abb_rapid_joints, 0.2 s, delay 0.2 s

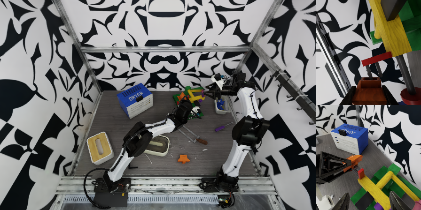R joints -13 118 120 -65 -64 -60, 484 -261 288, 40 83 -39, 90 -43 1, 60. L joints -53 130 100 19 -39 99, 474 -131 213, 97 -20 -14, -7 30 -95, 37. Camera -115 53 894, 62 -1 -78, 0 -100 0
T_ROB_R: MoveAbsJ [-12.9,118.5,120.2,-64.7,-64.3,-60.0], vmax, fine, tool0;
T_ROB_R: g_MoveTo 59.6;
T_ROB_L: MoveAbsJ [-52.7,130.1,100.3,19.5,-39.5,98.9], vmax, fine, tool0;
T_ROB_L: g_MoveTo 36.7;

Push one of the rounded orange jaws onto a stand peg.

T_ROB_R: g_MoveTo 60.4;
T_ROB_L: MoveAbsJ [-52.8,130.9,100.3,18.6,-39.6,98.7], vmax, fine, tool0;
T_ROB_L: g_MoveTo 0.0;
